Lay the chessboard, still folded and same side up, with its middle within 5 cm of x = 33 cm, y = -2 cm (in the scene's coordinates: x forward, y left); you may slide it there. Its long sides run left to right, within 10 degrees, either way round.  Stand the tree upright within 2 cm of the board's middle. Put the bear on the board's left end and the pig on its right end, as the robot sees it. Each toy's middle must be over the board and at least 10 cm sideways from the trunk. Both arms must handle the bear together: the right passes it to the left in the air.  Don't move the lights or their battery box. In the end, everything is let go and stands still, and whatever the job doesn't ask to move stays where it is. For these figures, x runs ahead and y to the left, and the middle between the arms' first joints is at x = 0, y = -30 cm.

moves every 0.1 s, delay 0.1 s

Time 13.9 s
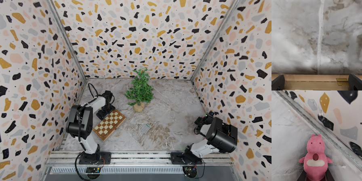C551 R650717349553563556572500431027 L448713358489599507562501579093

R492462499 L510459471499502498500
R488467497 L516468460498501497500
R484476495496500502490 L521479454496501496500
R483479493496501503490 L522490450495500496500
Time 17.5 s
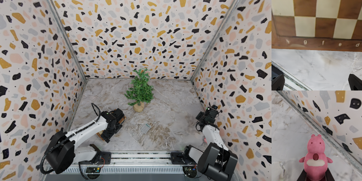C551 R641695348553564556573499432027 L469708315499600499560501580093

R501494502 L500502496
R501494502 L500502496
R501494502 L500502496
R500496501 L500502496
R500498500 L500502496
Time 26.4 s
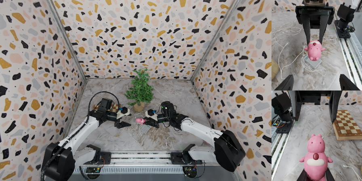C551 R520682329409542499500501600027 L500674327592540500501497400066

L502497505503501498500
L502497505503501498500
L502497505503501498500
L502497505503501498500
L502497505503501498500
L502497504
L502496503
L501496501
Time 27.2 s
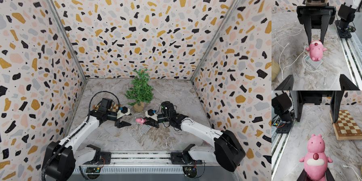C551 R520682329409542499500501600027 L501674329592539501501498400066

L501497500
L501497500
L501497500
L501498500
L501498500
L501498500
L500498499
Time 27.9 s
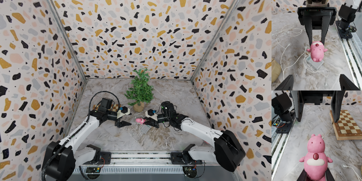C551 R520682329409542499500501600027 L501674329592539501501499400066

L500498499
L500498499
L500498499
R500500500500500500490 L504499499500501499494
L508501499500500499494
L517505499
L524510500
L527511503500497501500
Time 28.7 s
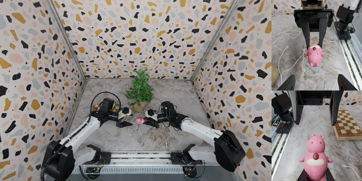C551 R520682329409542499500501600027 L506676326593537497497498400061

L528511508500495501500
L524508511501494501500
L520507512501494500500
L513504512502494500500
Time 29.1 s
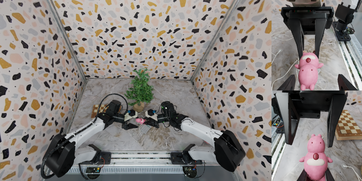C551 R520682329409542499500501600027 L514679326592538497497498400061

L508502510502494500500
L504501508502495500460
L503501506501496500460
L501502505500497501460
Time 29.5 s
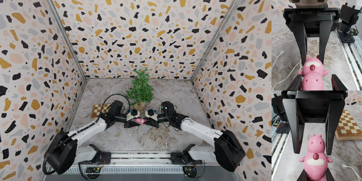C551 R520682328409541498498502600027 L515679328593538500500500400023

R501500502 L501502502499498501477
R501500502 L502502502499498501483
R501500502 L502502502499498501483
L502502502499498501483
L502502502
L502502502
L502502502
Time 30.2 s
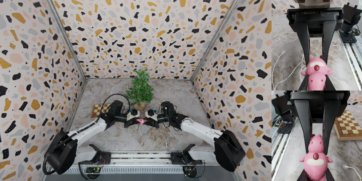C551 R520682328409542498498502600027 L515679328593538500500499400018

R500499502501501500534 L501501502
R500499502501501500534 L501501502
R502498502501501501522 L500500502
R504497501 L498499503
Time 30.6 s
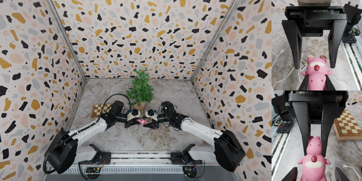C551 R520682329409542499499501600060 L516680328592539500501497400018

R513494500 L488498505502497499490
R522490500500501500500 L478498507502496499490
R531489500499504498513 L465499510502492499490
R534491497498505497513 L457496510503490499490
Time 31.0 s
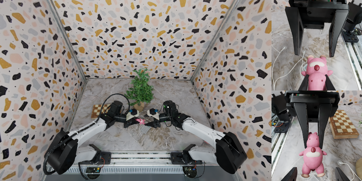C551 R525679332409542504504498600066 L511681331592540506508496400018

R531496494496505497507 L460496505503491499490
R532502495495508495500 L461498504502490499490
R534505496494511494500 L461501505501488499490
R533506497494512494500 L463503506501488500490
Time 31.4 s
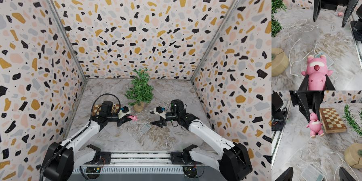C551 R535676334411544514514497599073 L498681335590539521524498403018

R535509497493515493500 L463502507501487500490
R536513497492516492500 L462502509502486500490
R534514497492516492500 L464502508502487499490
R536517496491516492500 L464503508502487499490
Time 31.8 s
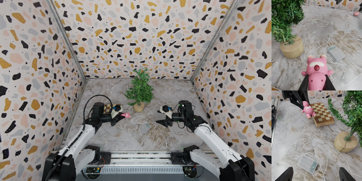C551 R546674336417548529531496595073 L485682340584539538542498409018

R537519495490517492500 L463503509502487500490
R535518494491516493500 L466502509502488500490
R535518492491516494500 L466502509502487500490
R536519491490517494500 L465503510502486500490
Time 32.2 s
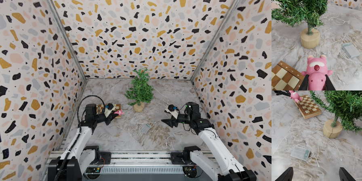C551 R557674337426553542547496588073 L474684345576540552558497418018

R533521491489516494500 L467503509503487500490
R533522489489516494500 L465503512503486500490
R535522488488516495500 L463503514504485501490
R533520488489515495500 L464502515504485501490
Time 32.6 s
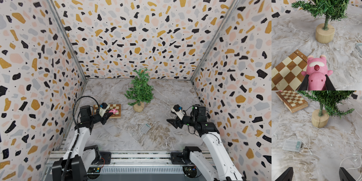C551 R568676337438558553563497577073 L462686349566540564571497429018

R532520486489515496500 L463504516503484501490
R531519485490515496500 L460505517503482501490
R530517486490515497500 L461505516503483501490
R529518485490515497500 L460506517503482502490
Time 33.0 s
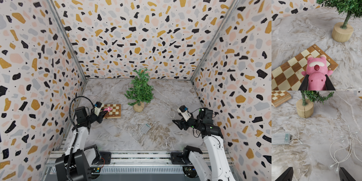C551 R580679336452563561577497564073 L451689354554540574582496443018

R530518484489515497500 L458506518504481502490
R527516485490514498500 L460505517504482502490
R527516484490514498500 L458507517504482503490
R527515484491514499500 L456507517504482503490
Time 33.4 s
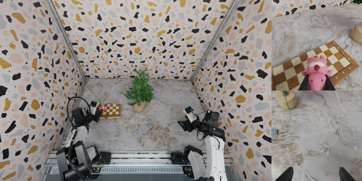C551 R590682334465569564587498549073 L441693359541540582590495458018

R526514484491514499500 L457508516504483503490
R526515483491515499500 L458512515504485504490
R526516483490515500500 L459515514505487504490
R524515483491514500500 L462514512505489504490
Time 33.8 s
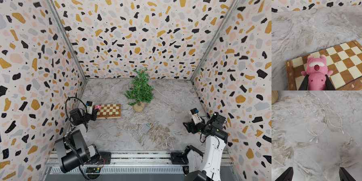C551 R601684331480573566595497532073 L430700363528542586596494472018

R527517482490515501500 L469510509506492505490
R530518480489517501500 L475504508507495505490
R521516483491513502500 L482499506507497505490
R521516481491514503500 L488497504505499505490
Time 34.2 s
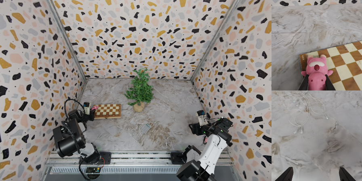C551 R613688327494578563599497513073 L423707365522542588598494479018

R524517480491516503500 L492492502505500504490
R520516482492514503500 L494493501504500504490
R521518481491515503500 L494494501503500503490
R524518480491517503500 L495494500503500503490
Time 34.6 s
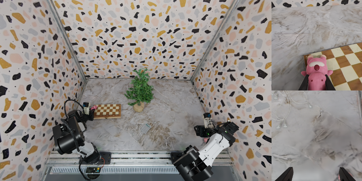C551 R621690322503581558600498498073 L422706366521540589598496479018

R521517482493515503500 L495495500503500503490
R522519480493515504500 L495495500503500503490
R523520477493516504500 L495495500503500503490
R521520477493515504500 L495496500502500503490
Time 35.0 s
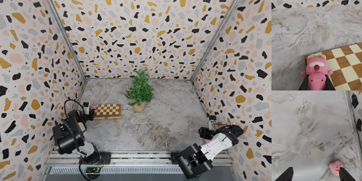C551 R631694317513585551598498480073 L422706366521540589598496479018

R518521477494511504500 L496496500502500502490
R513519479496507504500 L496496499502500502490
R510518480497505503500 L496496499502500502490
R505517483498502503500 L496496500502500502490
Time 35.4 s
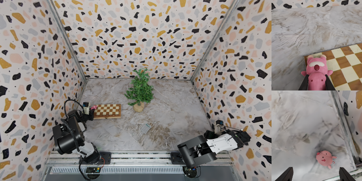C551 R639698310517587546594499467073 L422706366521540589598497479018

R502515487498500503500 L496496500502500502490
R497514491499499504500 L496496500502500502490
R495513493499499504500 L495496500502500503490
R494511493500499504500 L496496499502500503490
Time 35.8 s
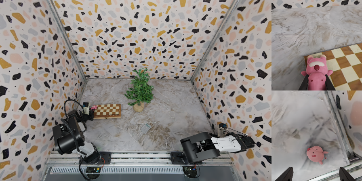C551 R642700306519588544594497466073 L422706366521540589598497479018

R494512493500499504500 L496496500502500502490
R494512493500499505500 L496496500502500502490
R494512494501498505500 L496496500502500502490
R492511495501498505500 L496496500502500502490
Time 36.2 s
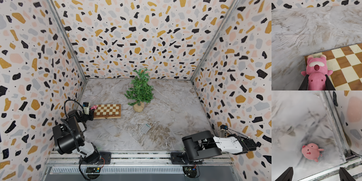C551 R644701304519589543594497465073 L422706366521540589598497479018

R491509499502498504500 L496496500502500502490
R489506502502498504500 L497496500502501502490
R489506502502499505500 L499497500502501502490
R488506502502499505500 L500497500
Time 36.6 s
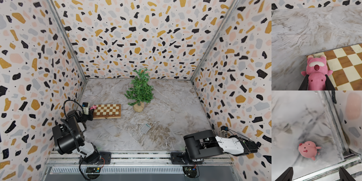C551 R645702303519589542594496466073 L420705366519539590598497480018

R488506502502499505500 L501497501
R488506502502499505500 L501498500
R488506502502499505500
R488506502502499505500
R488506502502500505500
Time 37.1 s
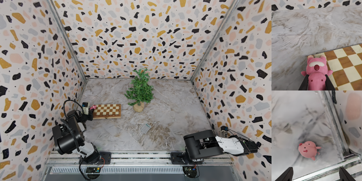C551 R645702303519589542594496467073 L420705366519539590598498480018

R488506502502500506500
R488506502502500506500
R488506502502500505500
R488506502502500505500
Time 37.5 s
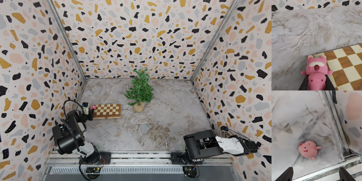C551 R644702303519589542594496467073 L421705366520539590598498479018

R488506502502500505500
R489505502502500505500
R489505502502500505500
R490504502502500505500
R491504502502500504500
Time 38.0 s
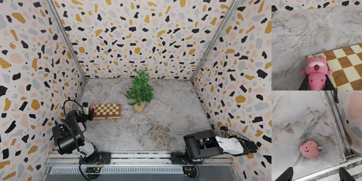C551 R644703303518589543594497467073 L421705366520539590598499479018

R491504502502500504500
R491504501502500504500
R492503501501500504500
R492503501501500504500
